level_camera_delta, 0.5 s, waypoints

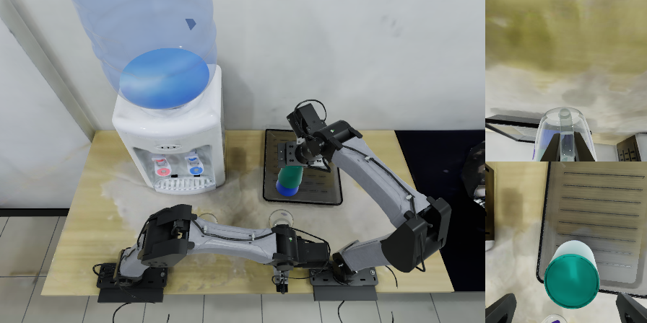R 167 711 465, -9 91 40, 100 8 4, 92. L 123 835 257, 11 88 47, -99 10 5, 13. Camera 916, 1 84 54, 100 -1 0

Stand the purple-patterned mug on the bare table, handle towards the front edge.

R502498503500501500500 L483515493489500520487
